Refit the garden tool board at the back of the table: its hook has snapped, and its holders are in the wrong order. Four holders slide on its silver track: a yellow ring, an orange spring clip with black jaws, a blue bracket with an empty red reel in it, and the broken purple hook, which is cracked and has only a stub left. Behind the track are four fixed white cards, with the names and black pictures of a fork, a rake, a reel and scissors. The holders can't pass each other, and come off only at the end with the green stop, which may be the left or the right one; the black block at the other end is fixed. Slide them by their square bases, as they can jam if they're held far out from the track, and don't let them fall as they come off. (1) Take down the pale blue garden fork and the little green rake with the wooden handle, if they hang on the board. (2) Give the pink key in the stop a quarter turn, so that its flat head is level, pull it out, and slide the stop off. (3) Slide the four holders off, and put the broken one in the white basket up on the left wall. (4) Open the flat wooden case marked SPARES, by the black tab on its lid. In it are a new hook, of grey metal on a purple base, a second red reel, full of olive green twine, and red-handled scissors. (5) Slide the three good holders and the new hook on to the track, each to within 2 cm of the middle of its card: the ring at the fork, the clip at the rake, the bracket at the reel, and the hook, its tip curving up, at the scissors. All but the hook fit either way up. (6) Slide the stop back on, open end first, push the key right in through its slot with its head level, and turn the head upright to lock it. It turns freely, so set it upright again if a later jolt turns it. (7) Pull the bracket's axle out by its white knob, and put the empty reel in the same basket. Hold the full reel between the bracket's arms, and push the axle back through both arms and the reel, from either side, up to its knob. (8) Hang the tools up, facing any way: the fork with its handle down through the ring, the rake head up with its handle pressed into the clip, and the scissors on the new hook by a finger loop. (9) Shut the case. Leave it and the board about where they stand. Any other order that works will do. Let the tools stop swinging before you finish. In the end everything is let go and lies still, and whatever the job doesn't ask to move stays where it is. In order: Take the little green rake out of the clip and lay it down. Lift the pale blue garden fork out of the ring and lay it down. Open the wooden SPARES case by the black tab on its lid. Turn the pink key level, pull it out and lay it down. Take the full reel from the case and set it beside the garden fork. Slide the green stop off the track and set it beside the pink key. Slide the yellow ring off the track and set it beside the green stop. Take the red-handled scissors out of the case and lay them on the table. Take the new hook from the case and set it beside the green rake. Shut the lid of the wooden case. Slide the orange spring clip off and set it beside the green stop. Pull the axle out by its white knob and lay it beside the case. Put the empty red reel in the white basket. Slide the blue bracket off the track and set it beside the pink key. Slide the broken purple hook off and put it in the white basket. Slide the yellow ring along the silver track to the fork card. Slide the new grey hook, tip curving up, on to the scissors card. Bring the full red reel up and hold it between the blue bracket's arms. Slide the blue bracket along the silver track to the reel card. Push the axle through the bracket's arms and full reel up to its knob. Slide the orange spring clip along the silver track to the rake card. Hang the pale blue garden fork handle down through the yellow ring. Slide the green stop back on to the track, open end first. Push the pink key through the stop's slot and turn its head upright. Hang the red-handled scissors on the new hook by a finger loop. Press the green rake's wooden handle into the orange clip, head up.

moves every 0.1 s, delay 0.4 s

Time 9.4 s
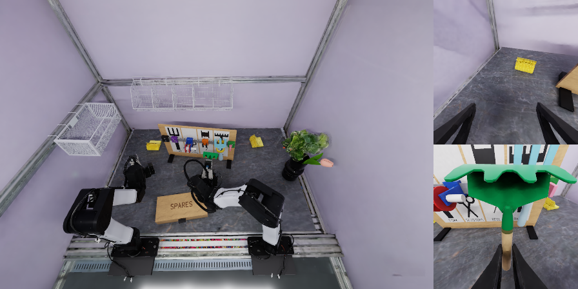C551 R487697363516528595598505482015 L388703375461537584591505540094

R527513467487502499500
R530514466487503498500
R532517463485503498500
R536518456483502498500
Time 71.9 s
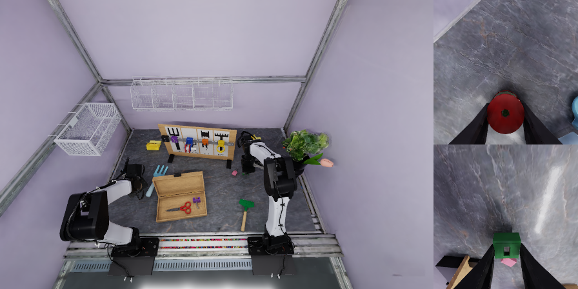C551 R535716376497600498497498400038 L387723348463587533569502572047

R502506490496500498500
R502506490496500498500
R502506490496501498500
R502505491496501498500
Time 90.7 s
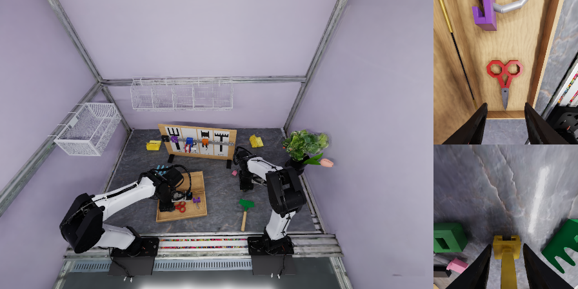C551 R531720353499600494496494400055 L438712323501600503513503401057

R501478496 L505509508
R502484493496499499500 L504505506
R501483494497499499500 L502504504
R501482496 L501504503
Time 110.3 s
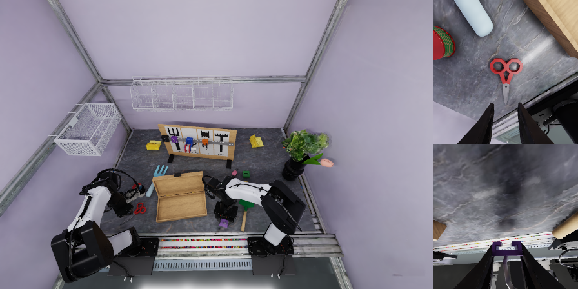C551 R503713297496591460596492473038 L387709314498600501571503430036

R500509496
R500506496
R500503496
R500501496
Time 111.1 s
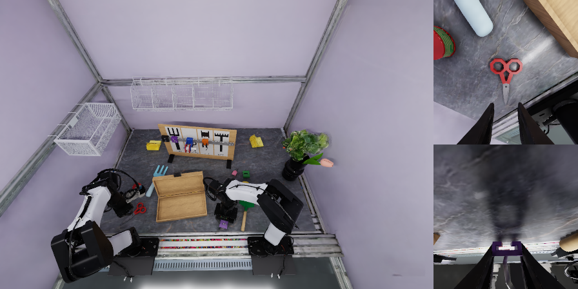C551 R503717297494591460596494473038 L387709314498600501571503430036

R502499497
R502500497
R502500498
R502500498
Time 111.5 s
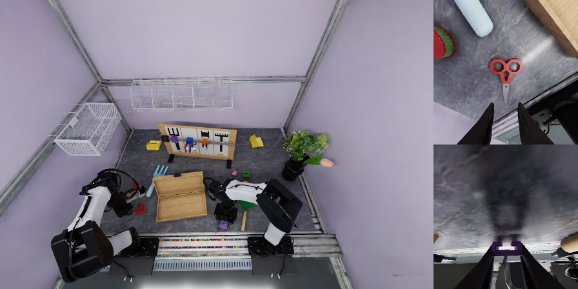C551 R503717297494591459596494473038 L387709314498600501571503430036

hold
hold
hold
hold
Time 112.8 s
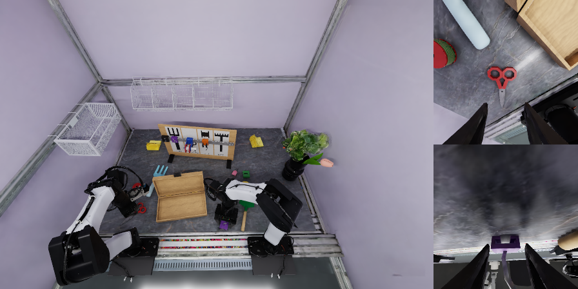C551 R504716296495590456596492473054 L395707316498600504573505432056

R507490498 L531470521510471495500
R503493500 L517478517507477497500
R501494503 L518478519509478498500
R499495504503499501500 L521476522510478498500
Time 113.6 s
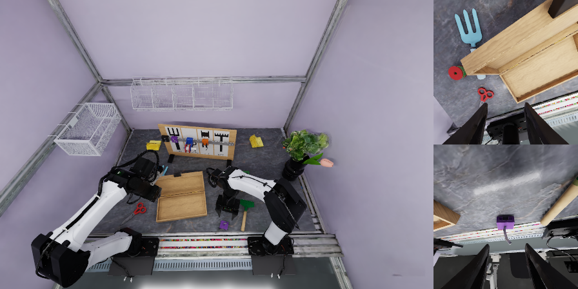C551 R505703301495589454596492473054 L423690326502597523593507464056

L524473531515478496500
L523472531516477496500
L522473530515479497500
L520477528515481497500
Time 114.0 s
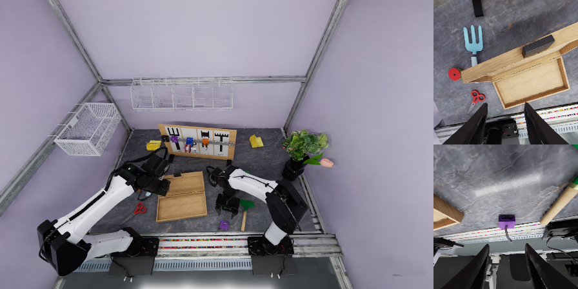C551 R504702302494590457596494474054 L433685331499595530598507479056

L515480526514482497500
L513482525513484498500
L512482524512487498500
L508484520511490498500
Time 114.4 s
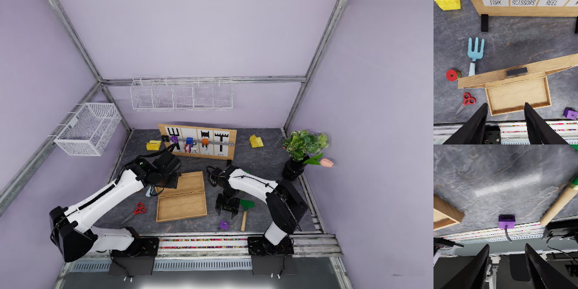C551 R505702302494590457596494474054 L443681337496593538600506497056

L503488517509493498500
L501492516508495499500
L501495516507496499500
L501498516507497500500
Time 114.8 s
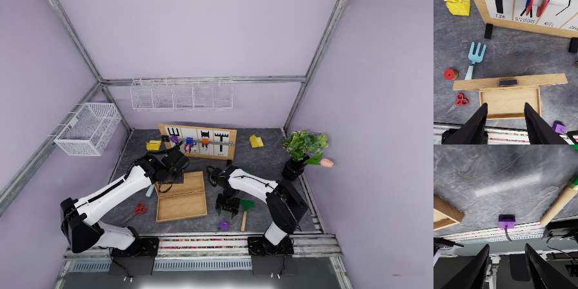C551 R505702302494590457596494474054 L448679341492590542599504509056

L500500515506497500500
L498501515506497501500
L496500513505498502500
L496498511505498502500
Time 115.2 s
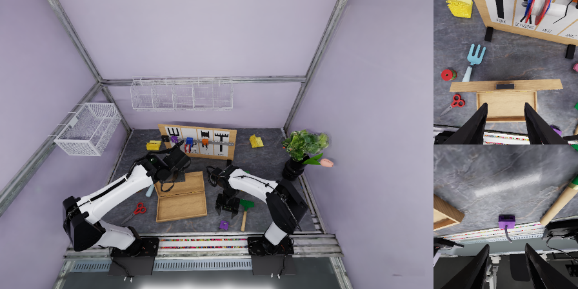C551 R504702302494590457596494473054 L449679343493589545599502512056

L496497510505498502500
L496497509505498502500
L496497509504498502500
L496496509504498502500
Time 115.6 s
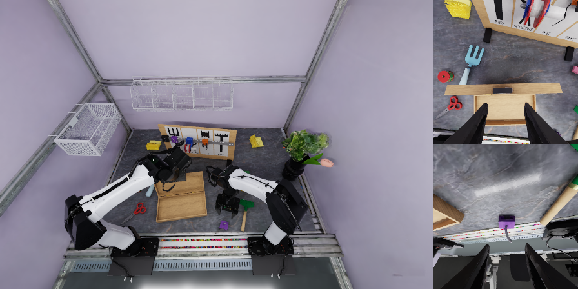C551 R504702302494590457596494473054 L450681345493589545599501513056

L496496508504499502500
L498497505503499501500
L499497503
L500498501
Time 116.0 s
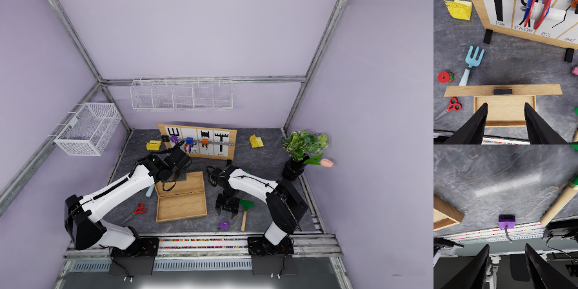C551 R504702302494590457596494473054 L450681345492588546599501514056

hold
hold
hold
L499505499
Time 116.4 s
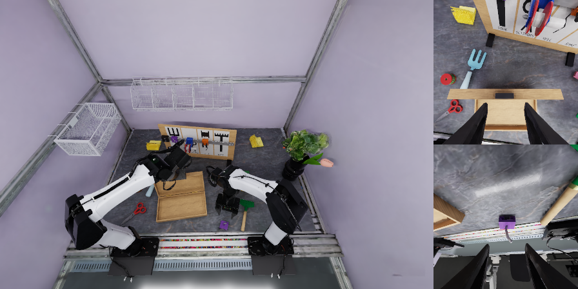C551 R504702303494590457596494473054 L449680347491587549599502515056

L498511498
L497512497
L498510499
L499505503
L500505505
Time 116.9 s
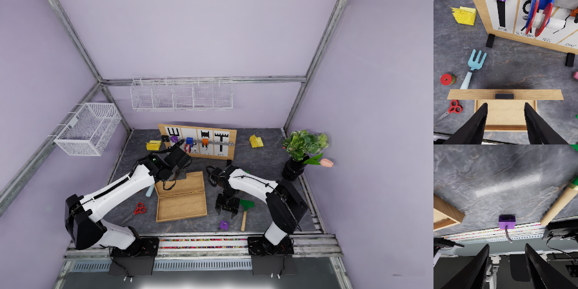C551 R504702303494590457596494473054 L449681347490587549599502516056

L500507504
L500507503
L501509503
L501508503
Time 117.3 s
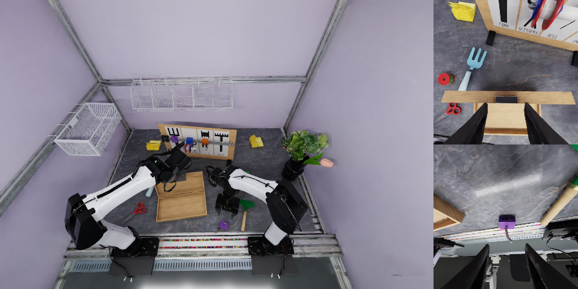C551 R504702303494590457596494473054 L448685348489587548599503516056

L502507501
L502506500
L502506498
L501505498
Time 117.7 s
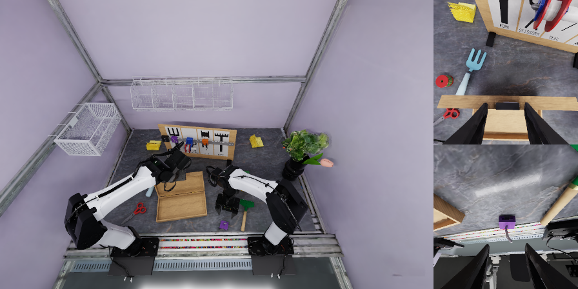C551 R504702303494590457596494473054 L447686349490586550599502516056

L501505497498501500495
L501505497498501500495
L501505498498501500495
L502504498498501499495
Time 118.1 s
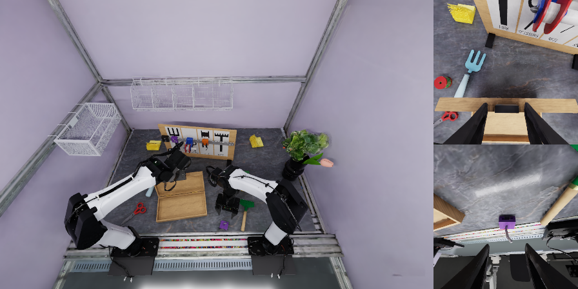C551 R504702303494590457596494473054 L447686350490586550599502516056

L502502499499501499495
L501501499499501499495
L500500500500500500495
L500500500500500500495
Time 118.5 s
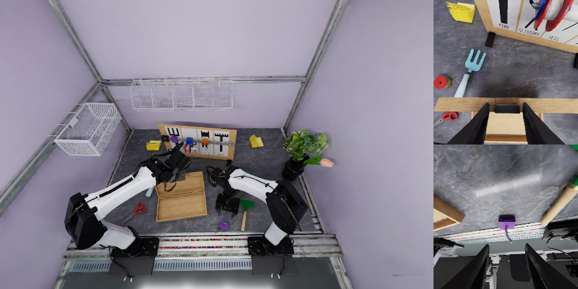C551 R504702302494590457596494473054 L447687350490586550599502516050

L500500500500500500495
L500499500500500500495
L500499500500500500495
L500500500500500500495
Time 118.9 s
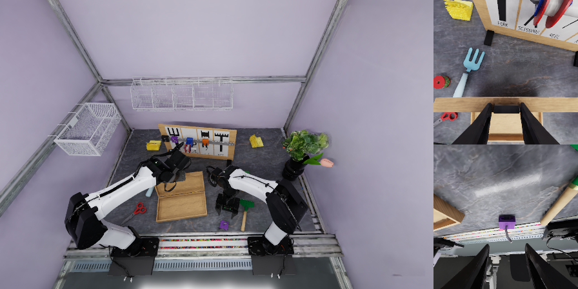C551 R504702302494590457596494473054 L448688349491587549599502515043

L499500500500500501495
L499499500500500501495
L499499500500500501495
L499499500500500501509
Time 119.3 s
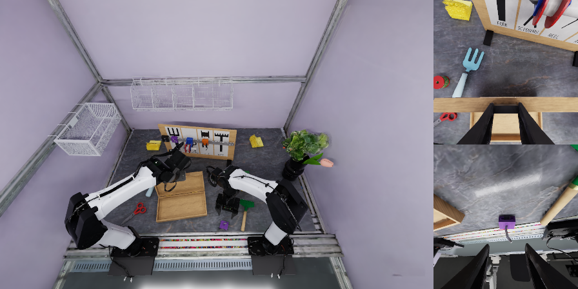C551 R504702302494590457596494473054 L448688349492587549599501515036

hold
hold
hold
L500497490
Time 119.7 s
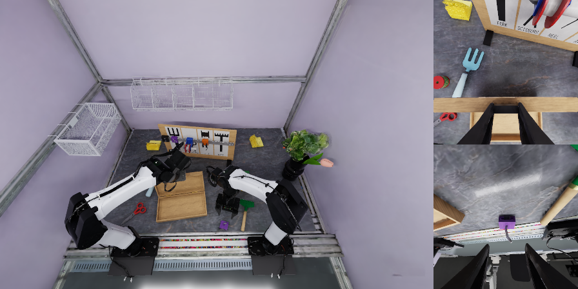C551 R504702302494590457596494473054 L448688349492587549599501515036

L502495480
L502494472
L502494464
L500497461
L499500461
L499504462498498499500
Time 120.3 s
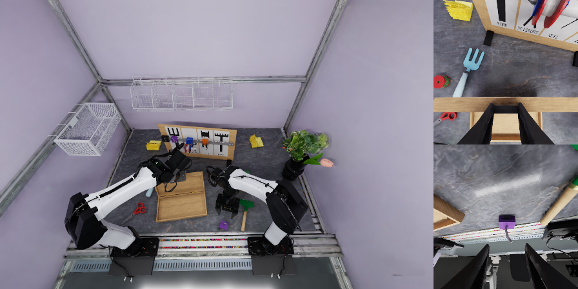C551 R504702302494590457596494473054 L449687348491586550599502515036

L499506462498497499500
L499510462497497499500
L500513462497497499500
L500516463497498499500
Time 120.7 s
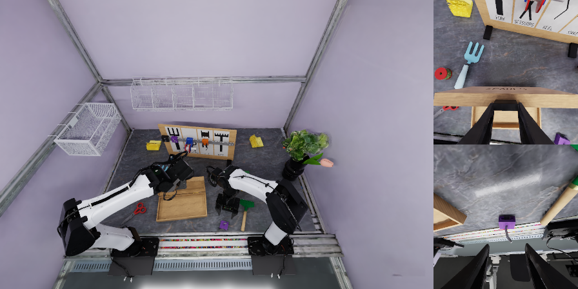C551 R504702302494590457596494473054 L450686338491585551599502513036

L500519463496498498500
L500522465496497498500
L500524467496497498500
L500527469496497498500
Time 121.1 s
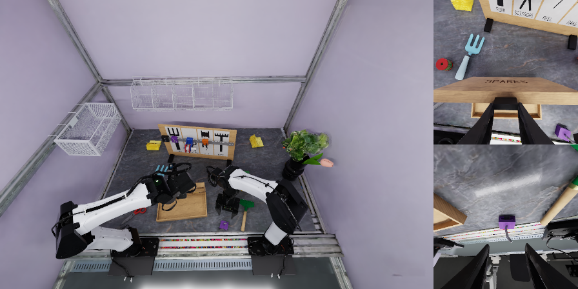C551 R504702302494590457596494473054 L451687329491585552599503513036

L500529471496497498500
L500530474497496498500
L500531476497496498500
L501532480498496499500
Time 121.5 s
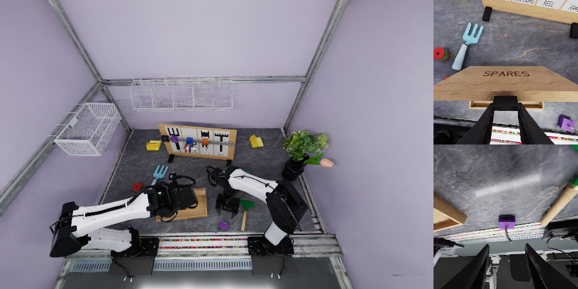C551 R504702302494590457596494473054 L452691319491585552599502513036

L501532482498497499500
L501533485498497498500
L501533487499497497500
L500531489499496498500
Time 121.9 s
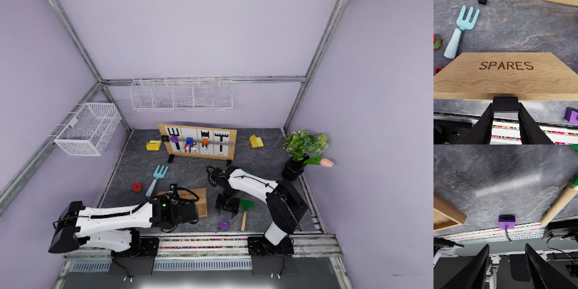C551 R504702302494590457596494473054 L453699311492586551599503512036

L500528492499496498500
L500523494499497498500
L499516496499497498500
L499514497499498498500
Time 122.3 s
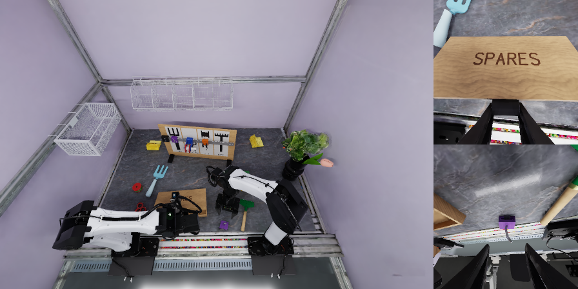C551 R504702302494590457596494473054 L453709306491586550599503512036

L499513497
L498514497
L498513496
L498513496
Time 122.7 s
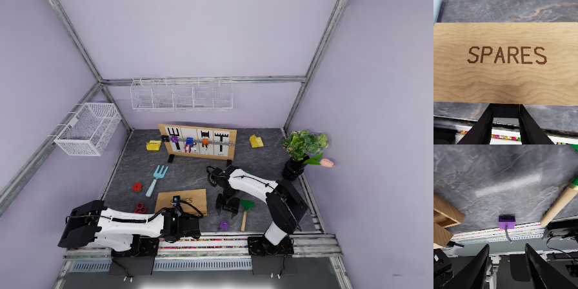C551 R504702302494590457596494473054 L454715305491586550599503513036

L497513496
L497511497
L496508497
L496506497
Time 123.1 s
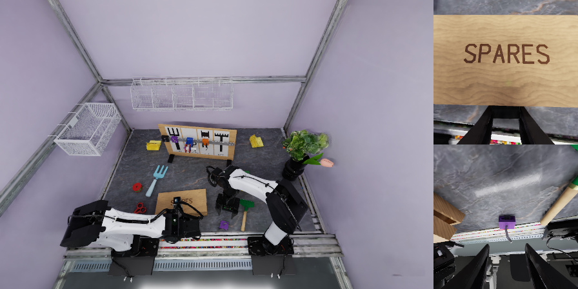C551 R504702302494590457596494473054 L454718305491586550599502513036

L496505497
L496504497
L496504497
L496503498
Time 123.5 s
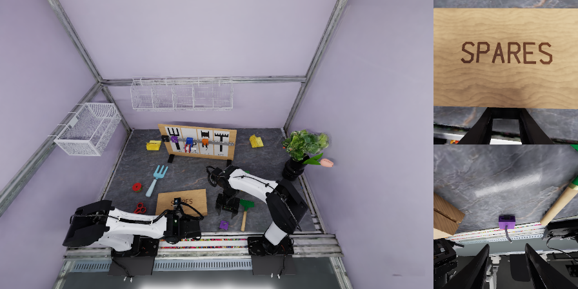C551 R504702302494590457596494473054 L454720305492586550599502514036

L496503498
L496502498
L496501498
L497501498
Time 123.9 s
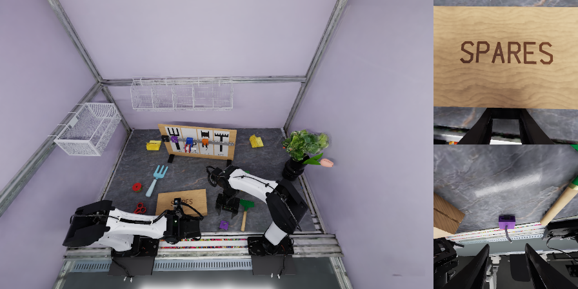C551 R504702302494590457596494473054 L454720305492586550599501514036

L497500498
L497500499
L498500499
L498500499
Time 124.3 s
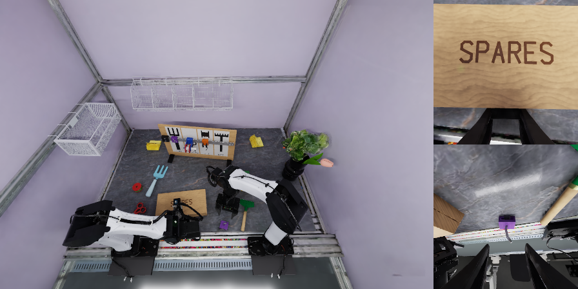C551 R504702302494590457596494473054 L454721305492587550599501515036

L498500499
L498500499
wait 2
R497497510506505502530 L499500500500500501522
R493494519511510505530 L499500500500500501522
R489491527516514507516 L502490496501501500512
R487487532520516509500 L507481492
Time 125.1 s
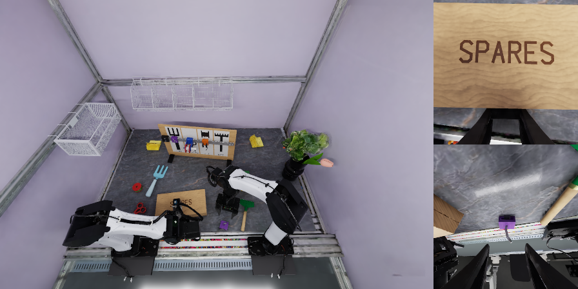C551 R504702302494590457596494473054 L454721304492587549599501516036

R485487535521517509500 L510472488502501497500
R485488536521518509500 L512465487502499495500
R485488538521518509500 L509473493502498495500
R484488539522519509500 L506483498501498496500
